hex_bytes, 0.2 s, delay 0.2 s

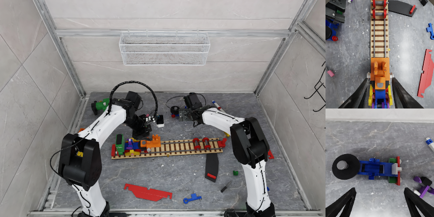R 162 818 635, -1 79 62, 100 -1 3, 93. L -55 736 454, 50 86 3, 6 0 -100, 46. Camera 888, 1 77 64, 100 -1 0

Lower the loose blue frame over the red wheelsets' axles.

8027E08227F781B830003800800800800800800825
